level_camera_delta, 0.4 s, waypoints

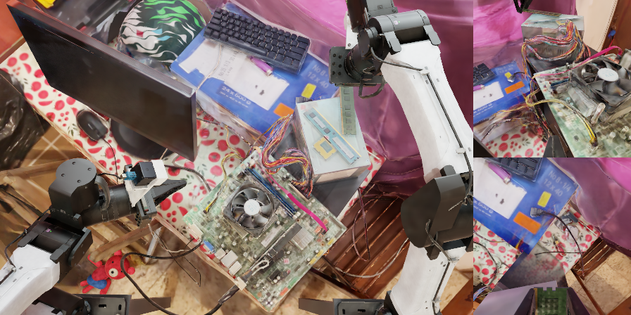R 215 714 401, 0 96 28, 100 1 -2, 26. L -105 724 183, 88 32 34, 37 -1 -93, 0. Camera 1207, 0 95 31, 100 0 0

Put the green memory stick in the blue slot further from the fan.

R502502500500501499494 L500500500500500500500
